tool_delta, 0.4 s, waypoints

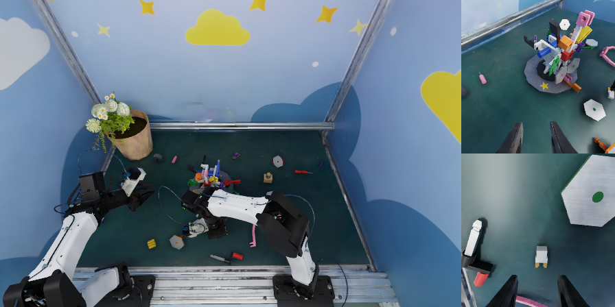R -47 831 302, 9 100 1, -22 1 98, 39. L -293 700 407, 65 47 60, 68 0 -73, 30. Camera 889, 0 77 63, 100 0 0

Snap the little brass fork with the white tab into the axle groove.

R504504544498504500499 L500500500500500500501
